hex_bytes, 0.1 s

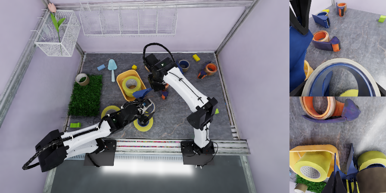R 36 674 333, -13 99 10, 34 14 -93, 3. L 1 715 222, 67 50 54, 59 8 -81, 91. Camera 851, -3 93 38, 100 3 0

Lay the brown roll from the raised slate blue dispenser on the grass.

7F280D7FA7F47E87E8FFF8018047FF8097FD81270F
